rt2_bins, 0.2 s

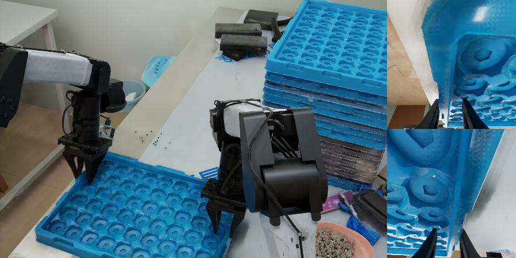R 313 -108 29, -28 1 -96, 2 -100 -2, 30. L 349 236 28, -35 -1 -94, 2 -100 0, 30. Camera -246 -252 727, 74 28 -61, 35 -94 0

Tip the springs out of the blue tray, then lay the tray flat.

0 128 129 128 128 128 128 174 128 128 128 128 128 128 173
